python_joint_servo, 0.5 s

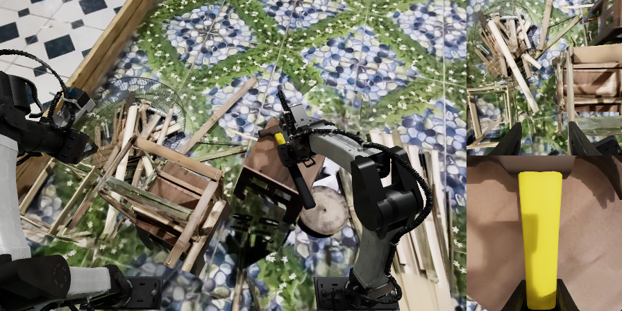R joints 19 118 77 -37 0 2, 397 -168 273, 20 8 -98, 30 -96 -1, 30. L joints 17 87 98 -84 17 41, 305 355 538, 37 -19 -91, -45 -89 1, 47. Camera -13 3 1115, 45 1 -89, 0 -100 -1
right.servo_j([0.338, 2.053, 1.347, -0.643, -0.007, 0.042])
right.gripper.move(0.030)
left.servo_j([0.303, 1.513, 1.716, -1.462, 0.296, 0.724])
left.gripper.move(0.047)

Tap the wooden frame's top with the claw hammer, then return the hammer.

right.servo_j([0.325, 2.061, 1.326, -0.616, 0.013, 0.062])
right.gripper.move(0.000)
